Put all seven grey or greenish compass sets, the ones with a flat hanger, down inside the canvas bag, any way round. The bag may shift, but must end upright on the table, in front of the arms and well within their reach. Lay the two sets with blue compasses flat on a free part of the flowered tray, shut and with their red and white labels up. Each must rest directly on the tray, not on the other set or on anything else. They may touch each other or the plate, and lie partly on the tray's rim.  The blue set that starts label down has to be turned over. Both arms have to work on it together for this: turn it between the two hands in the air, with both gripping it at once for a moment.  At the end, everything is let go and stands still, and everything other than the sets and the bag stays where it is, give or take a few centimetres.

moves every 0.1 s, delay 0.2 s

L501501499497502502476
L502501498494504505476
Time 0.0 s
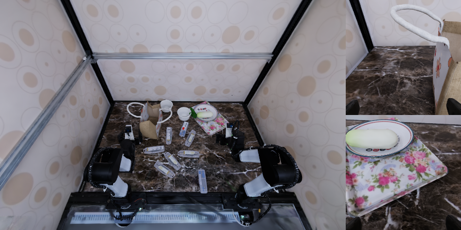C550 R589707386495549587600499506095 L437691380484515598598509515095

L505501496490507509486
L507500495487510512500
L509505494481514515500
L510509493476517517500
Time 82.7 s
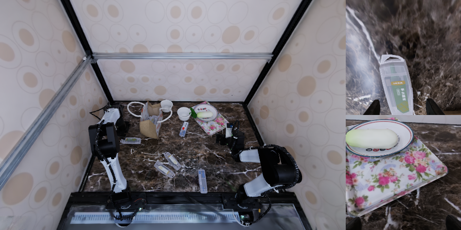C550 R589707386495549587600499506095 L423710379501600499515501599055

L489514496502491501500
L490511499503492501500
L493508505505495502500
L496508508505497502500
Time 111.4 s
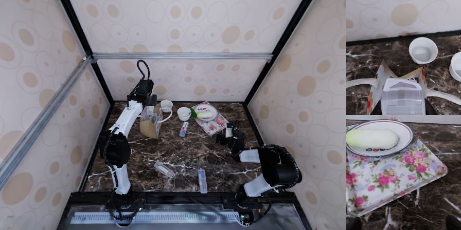C550 R589707386495549587600499506095 L468661417507569572599501489039

L496474511510500498490
L497474511510500498490
L497474511510500498490
L498475510509501499490
L499477509508501499490
L499477508508501499490
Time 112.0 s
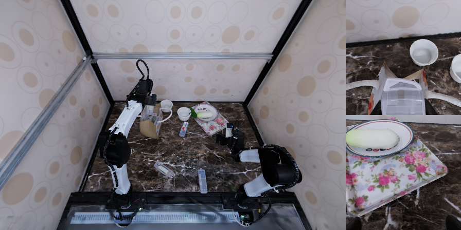C550 R589707386495549587600499506095 L468660418507568573599501490039

L499478508508501499490
L499480507507501499490
L499480507507501499490
L499480507507501499490
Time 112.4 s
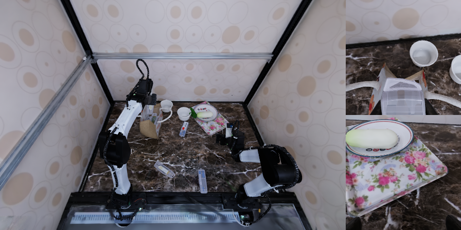C550 R589707386495549587600499506095 L468659418507568573599501490039

L499480507507501499490
L499480507507501499490
L499481507507501499490
L500485505505501499490
L501490502503501499490
L501493501
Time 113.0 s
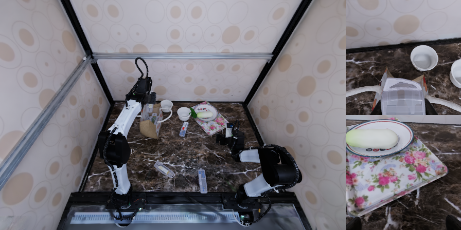C550 R589707386495549587600499506095 L467656420507565576599501490039

L501496500
L501496500
L501496500
L500504501500502499490
L499511502499503499490
L499523502499504500490
L501535501498504500490
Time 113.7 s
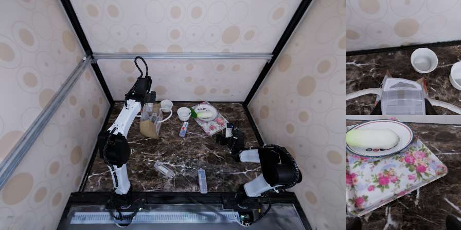C550 R589707386495549587600499506095 L467655421507564577599501489039

L503543499497504500490
L504537500499504499490
L504531502501504499490
L503530503502503499490
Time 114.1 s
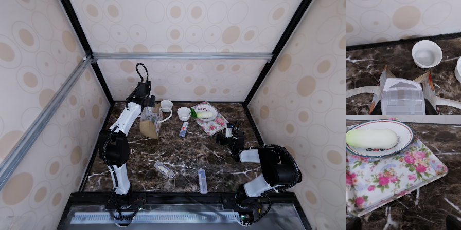C550 R589707386495549587600499506095 L466666421509567574599502487039

L503529503502503499490
L503529502501503499490
L503520502
L503520502
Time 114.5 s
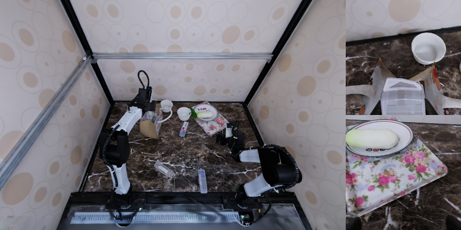C550 R589707386495549587600499506095 L466675421510567574599502485039

L503522501
L502523500
L502524499497502500490
L502522499497502500490
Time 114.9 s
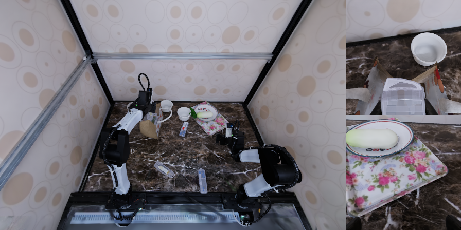C550 R589707386495549587600499506095 L467679422511565575599502484039

L502521498498502499490
L502520497497502499490
L502521497497502500490
L502520497
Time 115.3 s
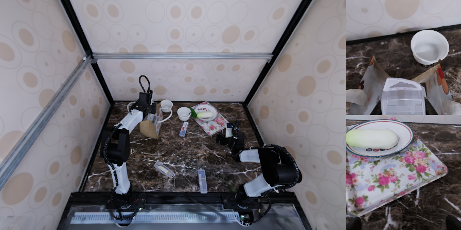C550 R589707386495549587600499506095 L467682422512565575599502483039

L502521497
L502520496497501499490
L502517497497501499490
L502514496
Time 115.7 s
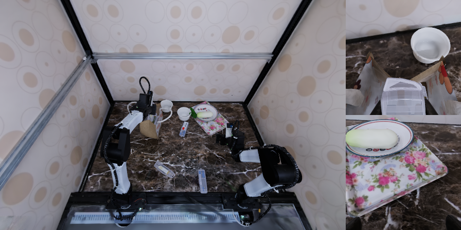C550 R589707386495549587600499506095 L467684422512565575598502482039

L501513496
L501513496
L501513496
L501514496
L502514496
L502513496
L501514496497501500490
L501514496497501500490
L501514496497501500490
L502514496497501500490
L501514496497501500490
L501513496497501499490
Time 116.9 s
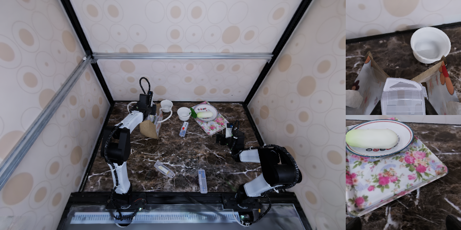C550 R589707386495549587600499506095 L467685422513565575598502482039

L502510496
L502509497
L502509496
L502509496
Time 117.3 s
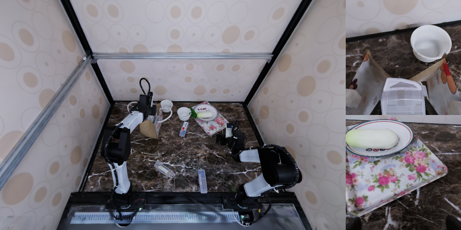C550 R589707386495549587600499506095 L467686422513566574598501482039

L501509496
L501509496
L502509496
L501509496
L501509496
L502509496
L502509496498500500514
L501509496498500500512
L501509496498500500509
L501510496
L501510495497500500500
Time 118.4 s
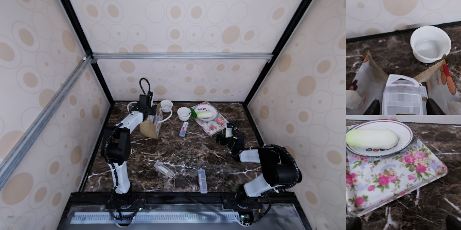C550 R589707386495549587600499506095 L467685423513565575598501482050

L501510495497500500500
L501510495497500500500
L501510495497500500500
L501504495497500500500
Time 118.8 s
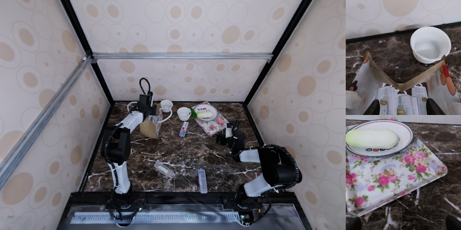C550 R589707386495549587600499506095 L467685423513565575598501482050

L501497494497500500500
L501483490497501501500
L502468486497502502500
L506461468495510506500
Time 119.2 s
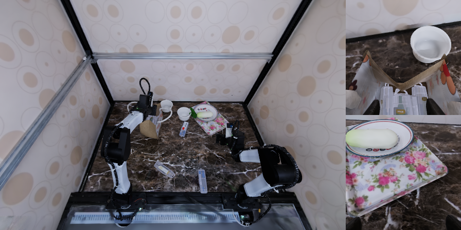C550 R589707386495549587600499506095 L467686422513566574598501482050

L509458450493517510500
L513465432491524513500
L516475424488529515500
L521492419485532516500
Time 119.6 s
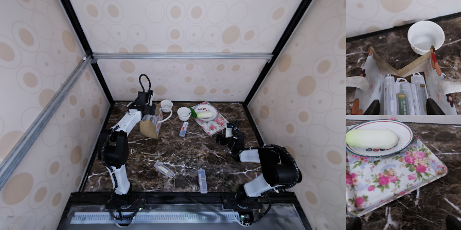C550 R589707386495549587600499506095 L467675413515570570596508472050

L523506416483534517500
L522516416482534517500
L522517416483534517500
L522517419484535516500
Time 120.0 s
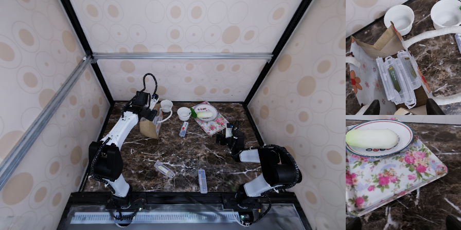C550 R589707386495549587600499506095 L473671393522579557581517444050

L521518421485535516500
L520520424486535515500
L518523425486534515500
L517524428487534515500
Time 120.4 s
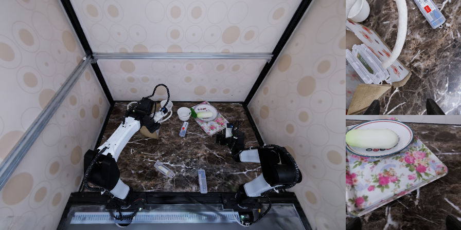C550 R589707386495549587600499506095 L480675375525588541558520421050

L516524431488534515500
L515524435489534515500
L513525438490533515500
L511526441491533515500
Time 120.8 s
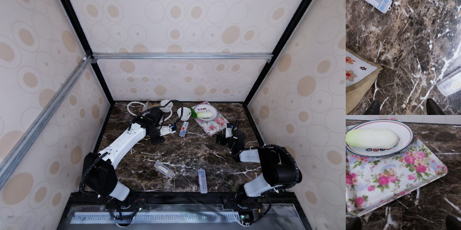C550 R589707386495549587600499506095 L488682357524594523525517405050

L509526444492533516500
L508527447493532516500
L507529449493532517500
L505534453493531517500
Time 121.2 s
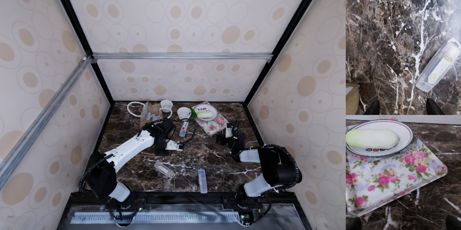C550 R589707386495549587600499506095 L495690341517598511489513401050

L503537456493529517500
L499539466495522514500
L497539475496517511500
L494532485497510508500
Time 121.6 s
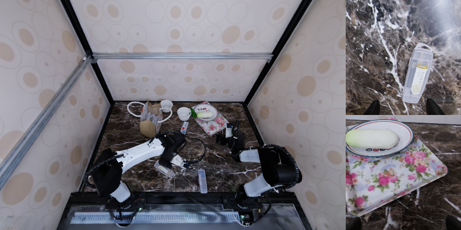C550 R589707386495549587600499506095 L501701327505600502454504411050

L494524490498505506500
L494513492498503504500
L493507492498502504500
L492504491497502504500
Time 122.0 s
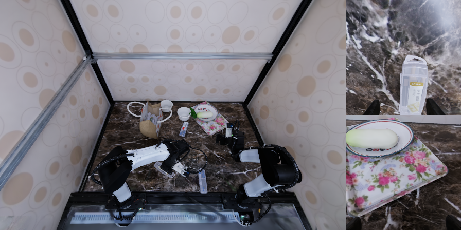C550 R589707386495549587600499506095 L502709325502600502448503415050

L490504490497501505500
L489504489496501505500
L488504489496501506500
L488504488496501506500
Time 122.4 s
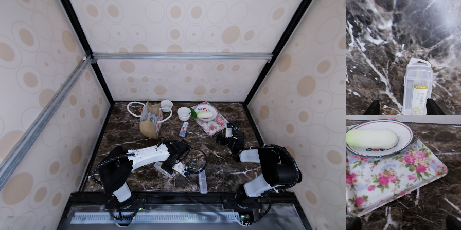C550 R589707386495549587600499506095 L503710326504600503447505415050

L488504488496501506500
L488504488496501506500
L488504488496501506500
L488504488496501506500
L489503490496501505500
L491502493497500504500
L494501495498500503500
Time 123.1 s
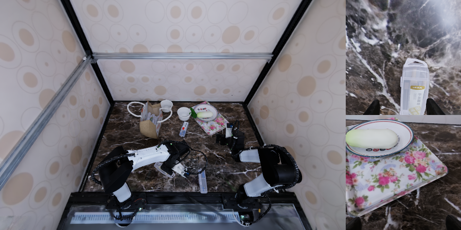C550 R589707386495549587600499506095 L501710324502600502447502416050

L496501497
L497501497
L497501498
L498501498
